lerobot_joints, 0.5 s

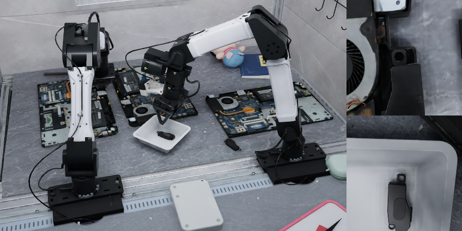R joints 61 107 79 -51 4 14, 199 29 86, 15 14 -98, 71 -70 1, 57. L joints -14 130 99 -34 -5 -10, 519 205 31, 41 0 -91, -2 -100 -1, 24. Camera -885 269 880, 79 -19 -58, -23 -97 0
{"right_j1.pos": 61.2, "right_j2.pos": 106.8, "right_j3.pos": 79.2, "right_j4.pos": -51.3, "right_j5.pos": 3.6, "right_j6.pos": 14.3, "right_grip.pos": 61, "left_j1.pos": -13.9, "left_j2.pos": 130.1, "left_j3.pos": 98.5, "left_j4.pos": -34.5, "left_j5.pos": -5.5, "left_j6.pos": -10.0, "left_grip.pos": 26}

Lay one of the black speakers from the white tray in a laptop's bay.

{"right_j1.pos": 61.0, "right_j2.pos": 109.0, "right_j3.pos": 80.2, "right_j4.pos": -54.3, "right_j5.pos": 2.7, "right_j6.pos": 15.6, "right_grip.pos": 60, "left_j1.pos": -13.2, "left_j2.pos": 129.9, "left_j3.pos": 96.6, "left_j4.pos": -32.2, "left_j5.pos": -5.1, "left_j6.pos": -9.6, "left_grip.pos": 19}
